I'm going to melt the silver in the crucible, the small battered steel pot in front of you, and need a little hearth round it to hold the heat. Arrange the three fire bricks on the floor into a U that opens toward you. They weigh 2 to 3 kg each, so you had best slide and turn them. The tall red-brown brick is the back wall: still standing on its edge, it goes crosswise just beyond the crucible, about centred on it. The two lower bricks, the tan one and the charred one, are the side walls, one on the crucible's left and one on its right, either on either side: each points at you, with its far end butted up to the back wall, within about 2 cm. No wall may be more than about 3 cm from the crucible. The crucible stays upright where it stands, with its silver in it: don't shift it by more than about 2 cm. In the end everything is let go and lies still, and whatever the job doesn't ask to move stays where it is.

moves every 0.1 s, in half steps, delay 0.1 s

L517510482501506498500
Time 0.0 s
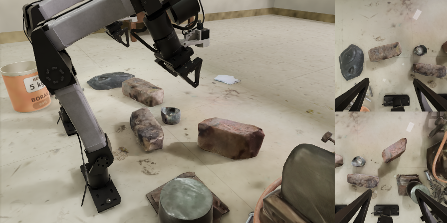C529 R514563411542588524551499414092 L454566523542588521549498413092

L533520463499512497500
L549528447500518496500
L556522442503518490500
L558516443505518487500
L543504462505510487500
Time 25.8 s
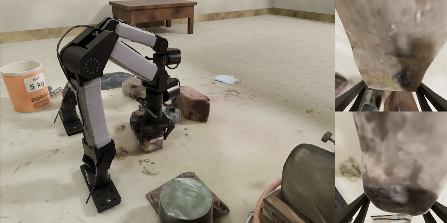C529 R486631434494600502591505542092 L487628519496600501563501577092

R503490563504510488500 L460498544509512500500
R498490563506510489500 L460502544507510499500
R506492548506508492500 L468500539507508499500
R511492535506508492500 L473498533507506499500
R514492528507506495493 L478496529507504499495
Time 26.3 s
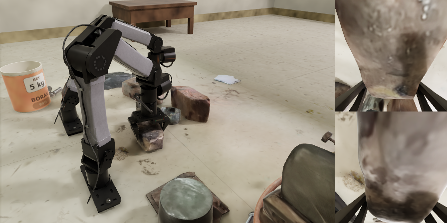C529 R483631440496600501592503540092 L482628524497600502567500575092

R514492528508506493493 L478496529507504499495
R513492527507504495483 L476496532506502501484
R513492527507504495484 L475496534506502501484
R523480524510506490460 L495478534511508492460
R535468519512510482460 L516458534514514483460
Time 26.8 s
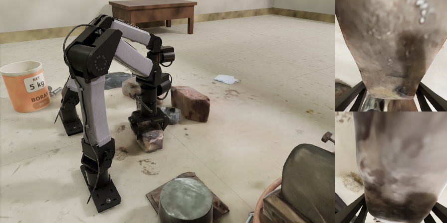C529 R483631441497600501592503539090 L482628524497600502567500574091

R547456514515514476460 L537440536515518472460
R557446508516518470490 L558420536518524462490
R565446494519526469490 L547424518518540462490
R573448478519536469490 L535426498516554461490
R588446468518546467490 L526430482515568460490
R599444464519550465490 L519432476514574462490
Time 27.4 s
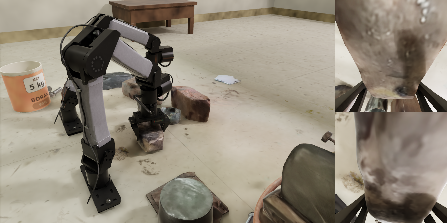C529 R484631438497600503594502534090 L480628522499600500572500570091

R606442471518552462490 L521434473515576463490
R613440476520556459490 L522434468514578462490
R615440485521560461490 L520438463514582462490
R614440486521564461490 L520440459512584461490
R618438495521568461490 L518442458510584460490
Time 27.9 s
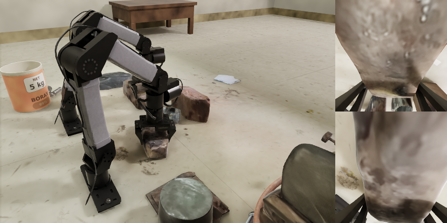C529 R491631429498600503600502509090 L470628515500600497591501542090

R619438503522570459490 L520444459510584460490
R620436510522574459490 L522446459509586457490
R623434516524574459490 L522448459507586458490
R626434520523578458490 L525450461508588456490
R631434523523578458490 L527452462508588456490
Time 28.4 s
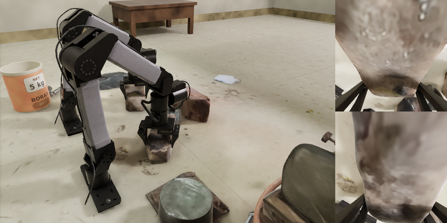C529 R494631426498600504598503483090 L460628509499600495599501511090

R627434525521566457490 L543450471506572455490
R630434529521568457490 L546452473506574455490
R632434530521570457490 L546452473504576454490
R630434529520562454490 L552452476504570454490
R626434527518554453490 L561452480504558454490
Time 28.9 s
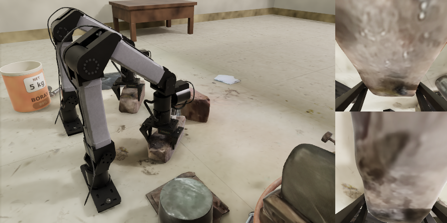C529 R496631427497600503592504461090 L453628506498600495599501486090

R629434531518556453490 L560452482504562454490
R627434530518552453490 L564452482504558454490
R625434529519546451490 L568452484504554454490
R629434531519554451490 L561452483504560454490
R627434530519550451490 L565452485502556454490
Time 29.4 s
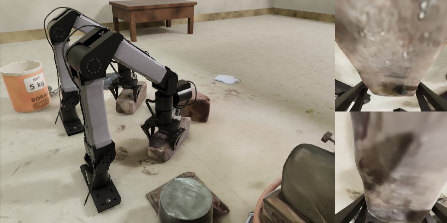C529 R497631427497600503588504452090 L451628505497600495597501477090

R627434530518546450490 L568452484502554454490
R627434534519552451490 L564452482505560453490
R627432534519548451490 L568452484503556452490
R625434533518544450490 L569452485502552454490
R628432537519552451490 L569452482502560454490
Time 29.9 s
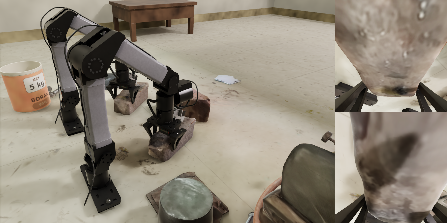C529 R498631428497600503582504442090 L449628505497600495594501465090

R626432536519548451490 L570452483503556452490
R624432535518544450490 L572452484502554454490
R624432544519550451490 L571452482503560452490
R623432541519546451490 L574452481501556453490
R623432541519542451490 L576452482501554453490
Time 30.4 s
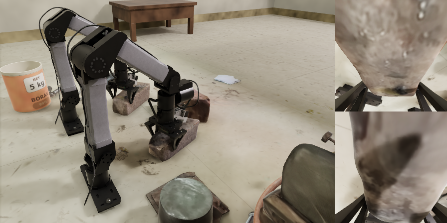C529 R499631429497600503575504434090 L447628504496600496590501456090

R624432548521548452490 L575452479501562453490
R623432546519544451490 L575452479501558451490
R621432545519540451490 L577452480501556453490
R620430560524546451490 L579452475501560453490
R619430557524542451490 L581452476501556453490
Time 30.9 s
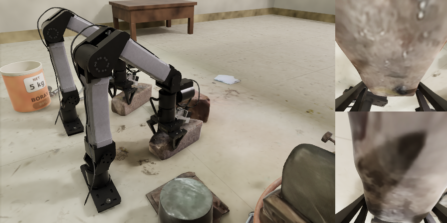C529 R499631430497600502568503426090 L446628504496600496585502447090

R621430554524540451490 L582452474499554452490
R621430549523534449490 L581452476499550452490
R622430547523530449490 L582452478499544452490
R621430545523528449490 L582452478499542452490
R621430545523528449490 L582452478499542452490
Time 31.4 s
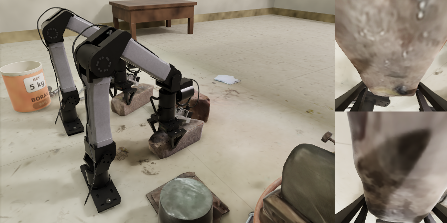C529 R499631431497600502563504423090 L446628504496600497582502443090

R621430545523528449490 L582452478499542452490
R621430545522528451490 L582452478498542453490
R621430545522528451490 L582452478499542452490
R621430545523526449490 L582452478498542453490
R622430543522526451490 L582452478498542453490
R622430543523526449490 L582452478499542452490
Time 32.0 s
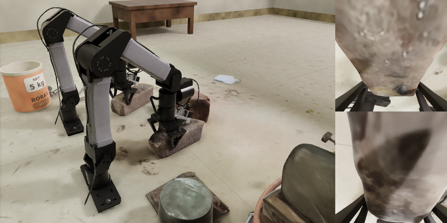C529 R499631432497600502563503422090 L446628504496600497582502443090

R620430542522526451490 L582452478498542453490
R500500500500500500490 L500500500500500500490
hold
R504498500
R510498499 L505498498
R510498499 L504498500
R509498500 L504498500
R510498499 L504498500
R509498500 L504498500
R509498500 L504498500
R515486526510496490490 L523490494499510488490
R523474553519490481490 L541482490499520477490
R532462576528486474490 L559474487499528468490
R538452598535482469490 L575466479497536460490
R536452606537484470490 L578466474497540460490
R535452612538486472490 L581466468497544460490
R534452618541488474490 L585466464497550460490
R532452626542488477490 L587466461497552460490
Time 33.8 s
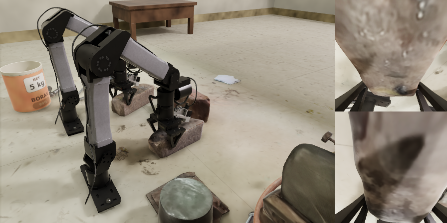C529 R499631432500600498563498422090 L447628503496600497580502440090

R533452633544490478490 L589466461496552461490
R532452640547490480490 L589466461494550460490
R534454636549488481490 L585466469494544460490
R536452640549488481490 L588466468492544460490
R535454637549486481490 L586466471491540461490
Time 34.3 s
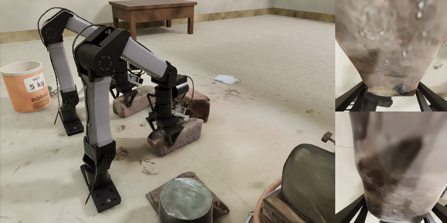C529 R498631434501600496560496420090 L449628500496600498574502432090

R536454635549484481490 L585466473491538461490
R539452639552484480490 L588466468491544461490
R539452639552484480490 L589466466491544461490
R540452637552484480490 L588466468491542461490
R541452635552482480490 L587466469491540461490
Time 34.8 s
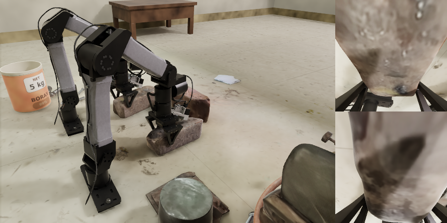C529 R497631435501600495559496419090 L449628499496600498571502430090

R540454633552482480490 L585466473491536461490
R540452633552482480490 L584466475491534461490
R540452633552482480490 L584466475491534461490
R540454633552482480490 L583466477491534461490
R540452633552482480490 L584466475491534461490
R540452633552480480490 L584466475491534461490
R540454633552482480490 L583466477491534461490
R540454633552482480490 L584466475491534461490
R540452633553482478490 L584466475491534461490
R542452634553482478490 L583466477491534461490
R500500500500500500490 L500500500500500500490
hold
R500500504
R502500508 L505500498
R502500508 L505500498
R502500508 L505500498
R502500508 L504500500
R502500508 L505500498
R502500508 L505500498
R523490517509504491490 L522486496499510490490
R545480526515510485490 L539474491497518480490
R563472534519516481490 L555464486495528472490
R581462544525522475490 L573452482494536465490
R576462552525528475490 L578452478494538465490
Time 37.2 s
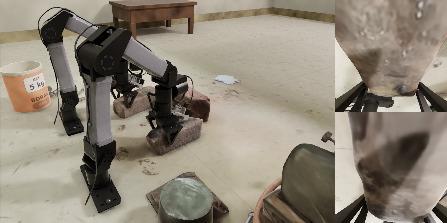C529 R497631436498600497557498418090 L449628499496600499571502429090

R572462557521536473490 L582452474494542465490
R568462564520544472490 L587452469492544464490
R566462567518550471490 L590452464492546464490
R568462568518554471490 L591454465491544466490
R569462566518558471490 L592454463489542465490
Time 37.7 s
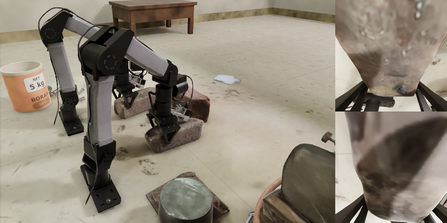C529 R496631438496600497548500412090 L451627497496600499566502425090

R569464566516558470490 L592454463489540465490
R569464566516556470490 L592456463489540465490
R570464560514554469490 L592456461488540467490
R572464557514552469490 L592456459488540467490
R563462564520528472490 L592456456487540466490
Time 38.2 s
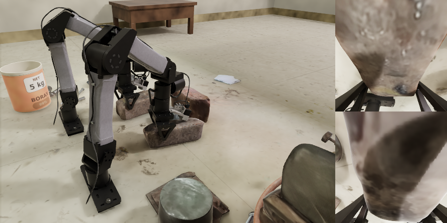C529 R494631445495600497528498404090 L454627494495600499560502420090

R553460574527506476490 L591456453487538466490
R544458583532486479490 L589456453487538466490
R537456597538474480490 L587458452486536467490
R537456597538466480490 L587458449486536467490
R537458597536460479490 L585460448486536467490
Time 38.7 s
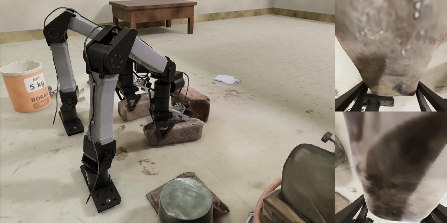C529 R494631445495600497525498403090 L456627491495600500555502416090

R534458598536452479490 L581460446483536468490
R532458597535448480490 L581460446483536468490
R529458598537446481490 L579460450483534468490
R525458597536446483490 L577460450483534468490
R522458598535446485490 L567472456483528473490
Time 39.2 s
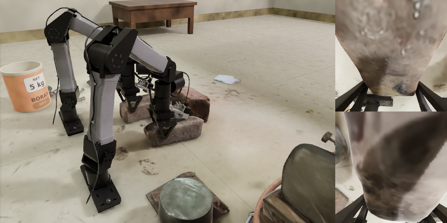C529 R495631446496600497538498408090 L458627488495600500551502414090

R518458598535448485490 L558482463484524475490
R516458597536448488490 L549492467484522480490
R512458595536450488490 L540504472485520485490
R510460596536452488490 L534514475486518488490
R508460595535456489490 L526524477487514491490
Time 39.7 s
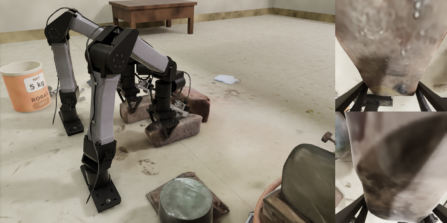C529 R496631447497600496552499414090 L458627488494600500551503414090

R505466584532468492490 L527518478486514488490
R501474573529476493490 L528518477486514488490
R500478568526480494490 L528518477486516488490
R498482563523482494490 L528518477486514488490
R498486558522484496490 L528518477486514488490
R497490553520484497490 L528518477486514488490
R496492550518486496490 L528518477486514488490
R494496545517488498490 L528518477486516488490
R495496543517488498490 L528518477486516488490
R494496545517488498490 L528518477486514488490
R494496545517488498490 L528518477486514488490
R494496545517488498490 L528518477486514488490
R494496545517488498490 L528518477486514488490
R494496545517488498490 L528516477486514488490
R494496545517488498490 L528518477486514488490
R494496545517488498490 L528518477486516488490
R494496545517488498490 L528518477486516488490
R497498535513490498490 L517516484490510493490
R498498524510494499490 L509512491495506497490
R499500515505496498514 L498510499499502502514
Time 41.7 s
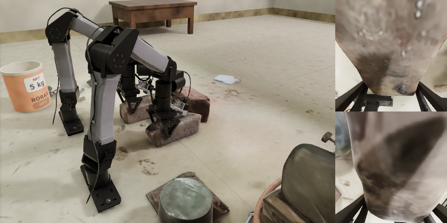C529 R496631447497600496554499416090 L458628487494600500551503414089

R502500505503500499500 L490510506502498505500
R497486494508500493500 L485502503505494498500
R493470483514500487500 L479494500510490490500
R468442467517500482500 L461474488513488480500
R451416456516500479500 L445454480516486475500
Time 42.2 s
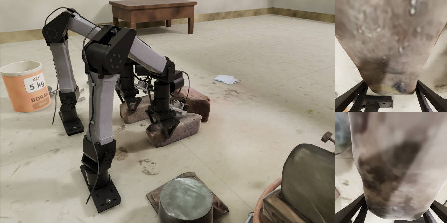C529 R495630445500600499554500416092 L457626486498600502550502413091

R446416448513500480500 L429452480513484480500
R446432439509502484500 L416462487513482489500
R447452426500506487500 L399476498515480501500
R464478435492506494500 L413498510516480513500
R491466425497508485500 L412484541520480506500
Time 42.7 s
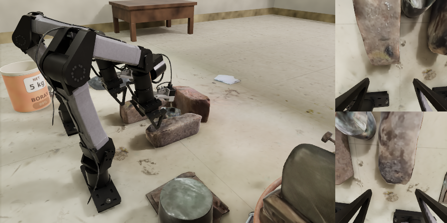C529 R484614438512598515557505418092 L448612477523597504548493412091

R516450411504508475500 L407470568526480498500
R529432391510506465500 L402448590533482486500
R542422384514504457500 L402438606536482479500
R530452414503500470500 L424468586530486496500
R512488448491496486500 L450494555522492510500
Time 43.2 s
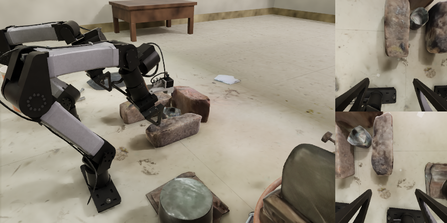C529 R489600423533590527552506415092 L435599489542589518554492416091

R500510475486492497500 L473510529516496517500
R498514483487496500500 L483510523510494515500
R500510484489498499500 L486510522509492512500
R501510482491500500500 L486508522509490512500
R501508485492500498500 L490506519507492508500
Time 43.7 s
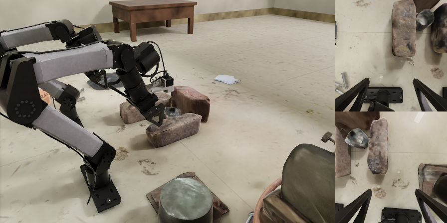C529 R489601421532591525555503417092 L433600490538590521552498415091

R501504489 L492504514503492506500
R502500492 L495502509503494504500
R502498496
hold
hold
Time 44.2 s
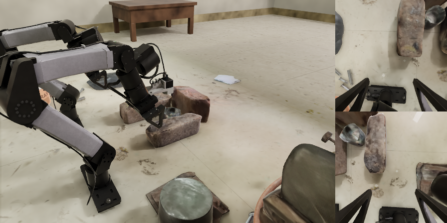C529 R489601420533592522555500417092 L431600493534591525555502417091

hold
hold
R522502510506500506460
R547506518510500510460
R565510531516500513460
R577504551523494512460
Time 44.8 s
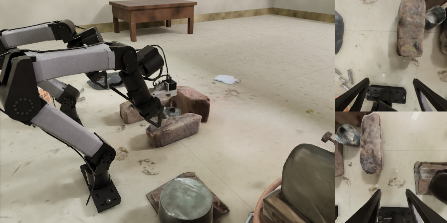C529 R492604417528594518551501414043 L431600493534591525556502417091

R588498565532492508460
R597496568536492506478
R597498568538492505500
R596508567537490506500
R594514566539492507500
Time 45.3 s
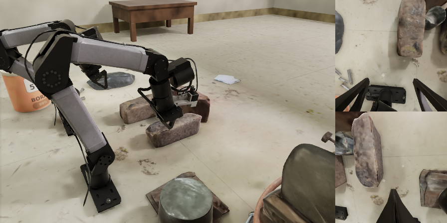C529 R506612423515595527549517414000 L431600493534591525556502417091

R594516566539492507500
R591520567539494507500
R587522570538494509500
R584524568538494509500
R578530569539496512500
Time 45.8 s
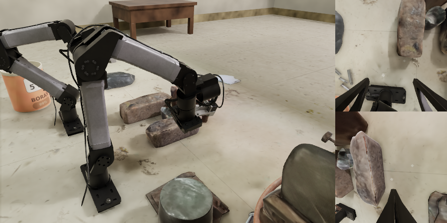C529 R520621430503591540545535418000 L431600493534591525556502417091

R573536571543496514500
R563534568540496515500
R549534578537496511500
R538532586534496509500
R529530590530496507500
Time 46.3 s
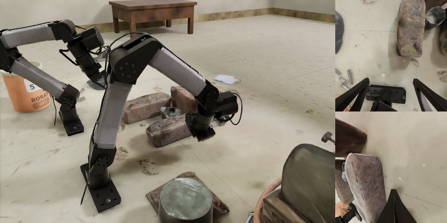C529 R528632438493585553541551424000 L431600493534591525556502417091

R512514579525498504500
R495496568520500501500
R492480557519502499500
R489476551516502500500
R486470547520500501500
